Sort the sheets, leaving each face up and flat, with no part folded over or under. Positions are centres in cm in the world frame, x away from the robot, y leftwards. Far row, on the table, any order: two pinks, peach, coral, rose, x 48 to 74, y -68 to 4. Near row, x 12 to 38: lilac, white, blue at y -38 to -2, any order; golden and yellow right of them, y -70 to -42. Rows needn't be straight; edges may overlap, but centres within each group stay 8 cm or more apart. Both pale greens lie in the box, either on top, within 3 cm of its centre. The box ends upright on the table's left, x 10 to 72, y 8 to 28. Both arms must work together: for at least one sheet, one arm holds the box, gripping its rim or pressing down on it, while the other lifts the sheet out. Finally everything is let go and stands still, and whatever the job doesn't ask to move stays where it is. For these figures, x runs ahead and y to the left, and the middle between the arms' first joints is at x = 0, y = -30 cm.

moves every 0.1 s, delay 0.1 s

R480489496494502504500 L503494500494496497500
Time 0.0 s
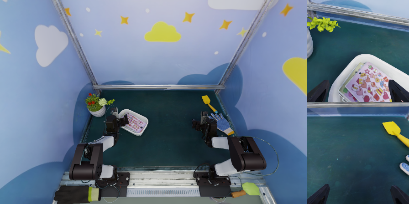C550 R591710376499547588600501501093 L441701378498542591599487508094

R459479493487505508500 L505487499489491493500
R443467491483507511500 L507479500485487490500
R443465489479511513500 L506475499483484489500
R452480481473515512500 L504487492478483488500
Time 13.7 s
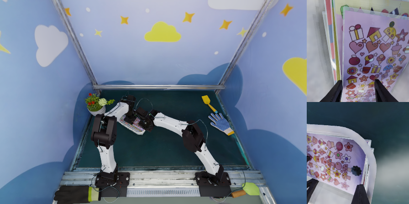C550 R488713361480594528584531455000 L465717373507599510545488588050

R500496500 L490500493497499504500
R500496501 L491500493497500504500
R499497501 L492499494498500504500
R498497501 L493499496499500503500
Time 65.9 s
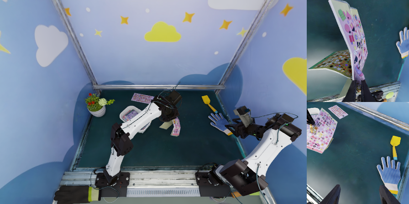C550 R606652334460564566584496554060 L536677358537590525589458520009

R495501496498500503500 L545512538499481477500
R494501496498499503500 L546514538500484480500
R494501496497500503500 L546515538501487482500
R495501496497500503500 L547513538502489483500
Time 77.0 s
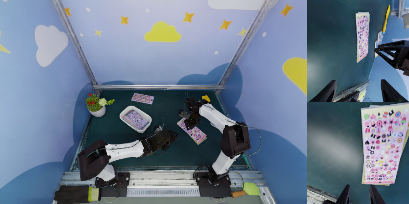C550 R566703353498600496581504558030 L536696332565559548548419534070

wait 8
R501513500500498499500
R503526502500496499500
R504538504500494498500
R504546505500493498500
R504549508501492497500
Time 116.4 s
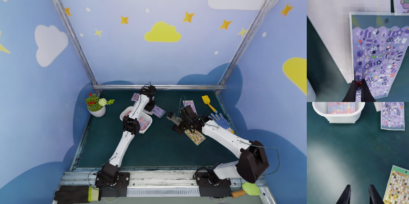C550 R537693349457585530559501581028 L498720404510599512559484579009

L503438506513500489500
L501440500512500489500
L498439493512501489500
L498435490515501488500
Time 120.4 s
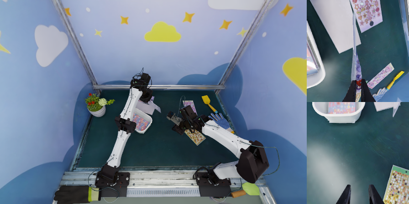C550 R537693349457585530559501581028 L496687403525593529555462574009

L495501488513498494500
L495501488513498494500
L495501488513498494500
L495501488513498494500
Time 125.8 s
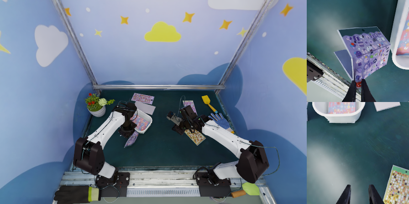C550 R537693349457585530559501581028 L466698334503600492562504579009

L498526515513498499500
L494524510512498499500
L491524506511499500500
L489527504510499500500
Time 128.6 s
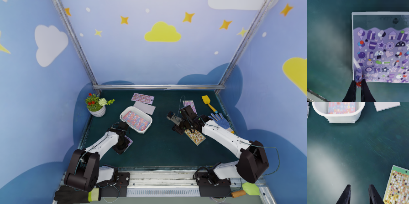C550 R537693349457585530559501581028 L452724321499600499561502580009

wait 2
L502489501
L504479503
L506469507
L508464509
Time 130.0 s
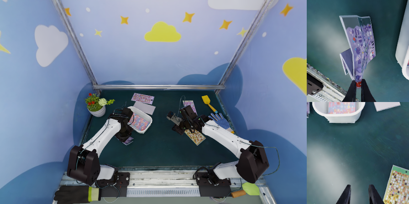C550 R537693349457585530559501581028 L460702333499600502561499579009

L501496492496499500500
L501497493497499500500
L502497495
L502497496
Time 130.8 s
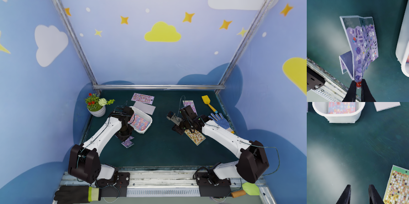C550 R537693349457585530559501581028 L460700332499600499561502579009

hold
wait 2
L493502506
L485505512
L479508516
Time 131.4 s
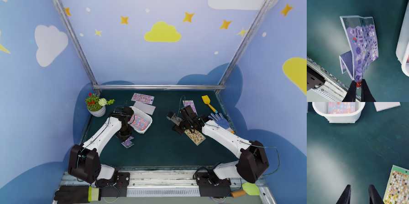C550 R537693349457585530559501581028 L459700332499600497560503580009

L477510520
L478511521502503500500
L478511522503504500500
L477512522503504500500
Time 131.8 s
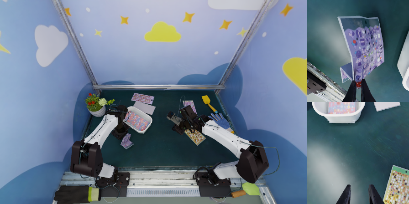C550 R537693349457585530559501581028 L452703335499600495558504582009

L476513522504505500500
L476515521504505500500
L475515521504505501500
L483512516503505501500
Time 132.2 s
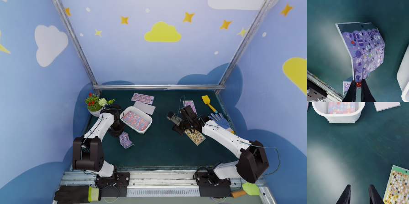C550 R537693349457585530559501581028 L444707340500600496557503582009

L490508512503505501500
L495504509503504501500
L496503508504503501500
L497503508503503501500
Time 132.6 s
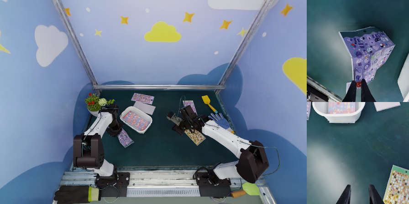C550 R537693349457585530559501581028 L442708341500600496559503581009

L497503508503503501500
L497503506503502501500
L497503504
L497503502
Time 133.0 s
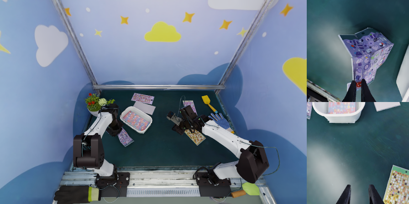C550 R537693349457585530559501581028 L442708343500600498561501580009

L498503499
L499503497
L500502496
L500502497
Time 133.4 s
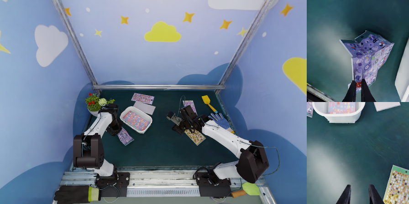C550 R537693349457585530559501581028 L441709344499600500561501579009

L501501497
L501501498
hold
hold
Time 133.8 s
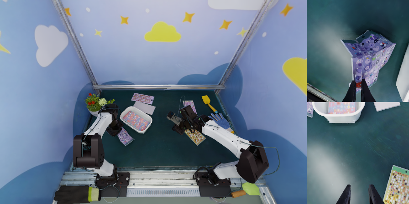C550 R537693349457585530559501581028 L441709344499600499561501579009

hold
L504500490
L508502482
L510503475
L512499476
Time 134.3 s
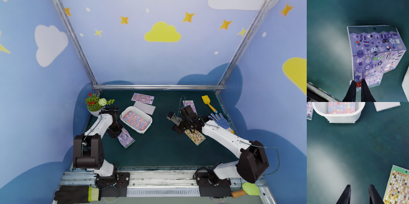C550 R537693349457585530559501581028 L442711339499600496561504579009

L511500478504499500500
L510503478503498500500
L509507478503498500500
L509509479503498500500
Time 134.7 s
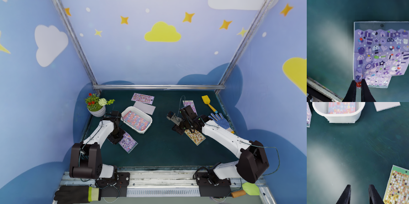C550 R537693349457585530559501581028 L445714331499600496562504578009

L509510481503498499500
L509511483503498499500
L509511485503498499500
L511511486504498499500
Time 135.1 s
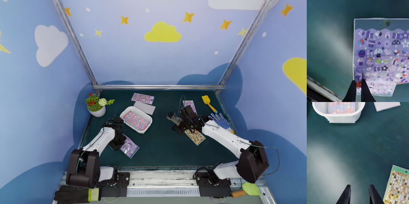C550 R537693349457585530559501581028 L447719323498600495562505578009

L512510488504497499500
L513509489504497499500
L509505495503497499500
L506500500503497499500
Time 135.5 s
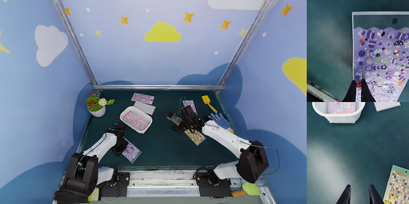C550 R537693349457585530559501581028 L450724317498600496563505578009

L503497504503497498500
L503496503503498499500
L503496502502498499500
L503496501
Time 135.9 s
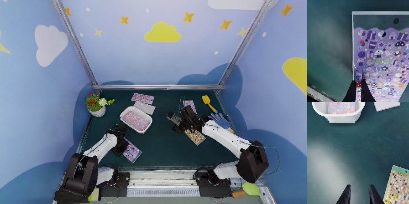C550 R537693349457585530559501581028 L451724317498600497561503579009

L502497501
L502498501
hold
hold
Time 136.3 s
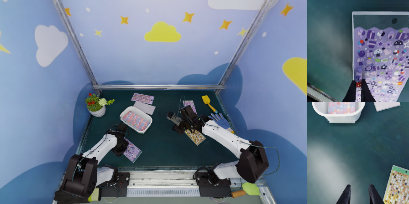C550 R537693349457585530559501581028 L452724317499600498560502580009

hold
hold
hold
R518499502499506500500 L500499500500501500514
R536499504498512499500
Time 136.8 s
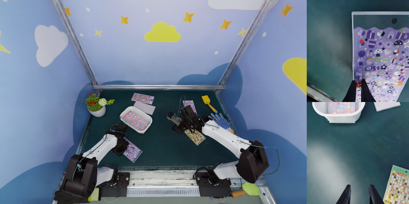C550 R537693349457585530559501580028 L452724317499600498560502580012

R551499505498517499500 L500499500500501500512
R557502501496519498500
R557506498495518497500 L500483504
R557508498494518497500 L500468508
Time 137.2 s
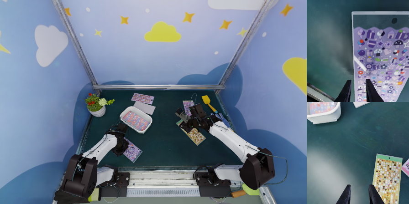C550 R552690353462584538572501569028 L452723317499600498560502580024

R557509498494518497500 L504462525502500499500
R556508498494518497500 L506467536501500498500
R555507497494517497500 L508476544499500499505
R554507497495517497500 L509482550499500499505
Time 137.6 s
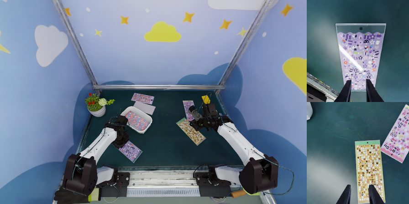C550 R570690355472586543586502551028 L454711328501600503560497580025

R554506497495516497500 L510482554500500498505
R553505498495516498500 L509482556501500497500
R554504499495516498500 L511485556502499497500
R553502501496516498500 L514489556502499497500
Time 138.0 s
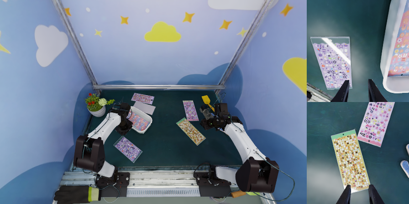C550 R589690356483587545595503531028 L458704347503600506559494580030

R552501503496516498500 L519497555502499497500
R552501504496516498500 L523502555502499497500
R535502502496510498500 L527507555502499497500
R518503500497504498500 L530509555503498497500
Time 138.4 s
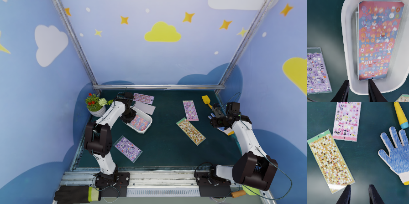C550 R606690358492588546599502511028 L464701367506599510559488580031

R504504498497500499500 L530510556503498496505
R501504497497499499500 L529511555503497496505
R501504497497499499500 L523519544498497500500
R501504498 L518528531494497503500
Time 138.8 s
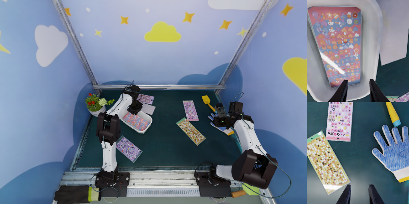C550 R608690358494589546600502509028 L475703386510598515558482579035

R501503498 L510536514490498506500
R501502499 L502540504488498508500
L496539498488498508500
L493537498490498508500
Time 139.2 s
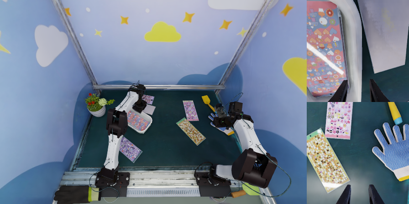C550 R609691357494590544600501510028 L480711392508599508559489580035

L493527497493498507500
L494518498496498505500
L495510500498499504500
L496508501499499503500
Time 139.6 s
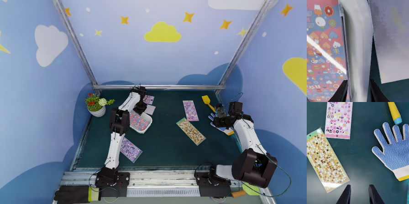C550 R609691357495590544600501510028 L479717391504600502558496581035

L496508501499499503500
L496509500499499503500
L496509500499499503500
L497508500
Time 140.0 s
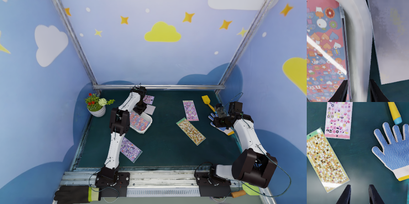C550 R609691357495590544600501510028 L479718392502600502558497582035

L499505500
L500502500
hold
hold
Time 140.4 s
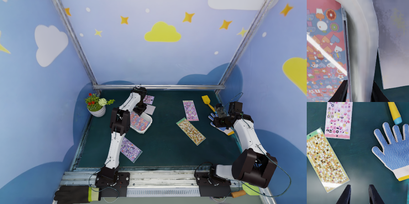C550 R609691357495590544600501510028 L478719392501600501557499582035

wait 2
L501499502499500500491
L502498503498500501491
L502498503498500501482
L500500499497500501486
L499501494497500501488
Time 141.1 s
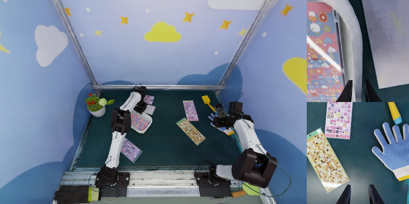C550 R609691357495590544600501510028 L479719394501600502557498582017

L498500495498500501495
L499500496
L499500496
L499500496
L499500497
L499500497498500500495
L499500497498500500495
